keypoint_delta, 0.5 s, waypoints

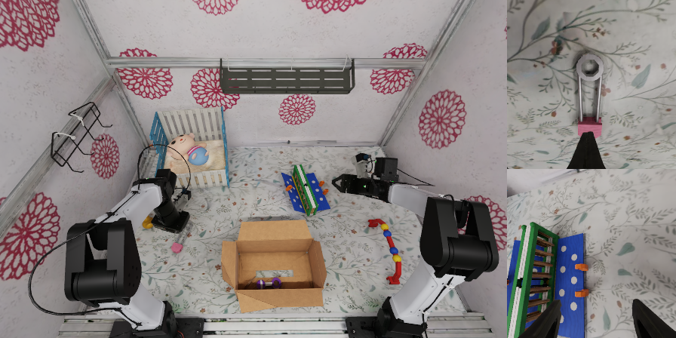R 334 722 524, -40 66 63, 90 39 17, 71. L -269 737 341, 0 100 -1, 96 -1 -27, 0. Camera 803, -1 77 64, 100 1 0

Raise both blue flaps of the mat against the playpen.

R499534512493502485479510481 L500500500504500498496500501
